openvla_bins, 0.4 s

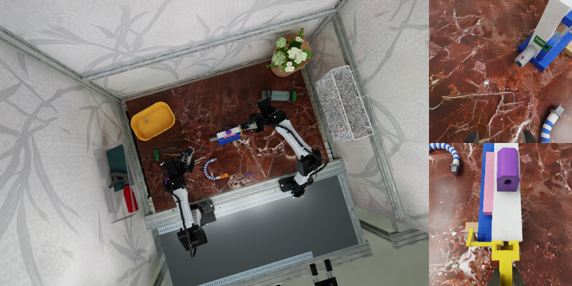R 169 -85 1229, -63 23 74, -31 -95 3, 10. L -121 63 1234, 40 -58 70, 88 46 -12, 35. Camera 1378, 0 -5 -100

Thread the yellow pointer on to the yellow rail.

128 128 129 128 128 128 11 128 128 128 128 128 128 99
